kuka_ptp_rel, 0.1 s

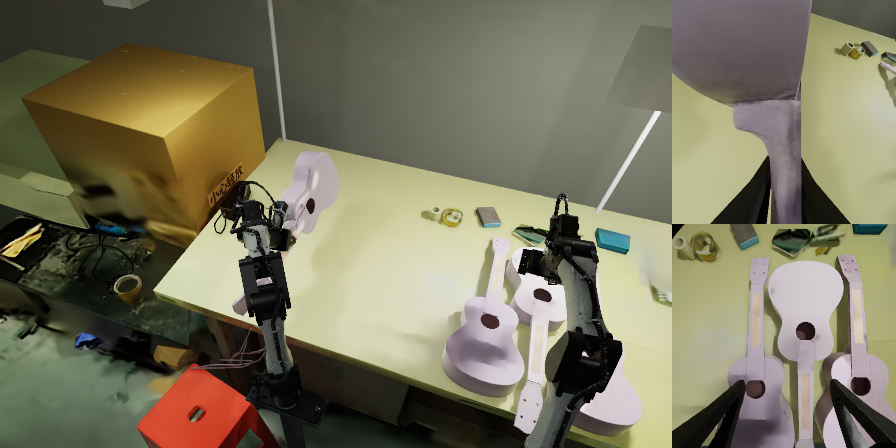R joints 7 114 119 -67 4 7, 478 -254 234, 48 -2 -88, -2 -100 1, 88. L joints 36 100 77 -36 37 24, 400 469 166, 69 -24 -68, -9 -96 25, 23. Camera -387 12 1136, 66 25 -71, 36 -93 0

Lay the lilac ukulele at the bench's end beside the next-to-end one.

R: GRIP(87.7)
L: PTP_REL {A1 -3.11, A2 -1.93, A3 -2.97, A4 4.05, A5 0.65, A6 -5.93}
L: GRIP(0.0)
